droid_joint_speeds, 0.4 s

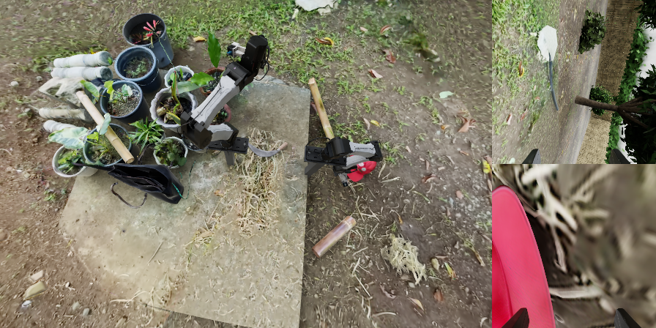R joints -76 208 83 65 -1 89, 74 -525 46, 14 -48 -87, -22 84 -50, 63. L joints -33 55 64 -30 -24 -103, 304 139 849, 94 -11 -32, 33 3 94, 51. Camera -410 110 1578, 28 3 -96, 13 -99 1

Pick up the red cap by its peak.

[0.11, 0.01, 0.05, -0.04, 0.07, 0.12, 0.34, 0.00, 0.00, 0.00, 0.00, 0.00, 0.00, 0.47]
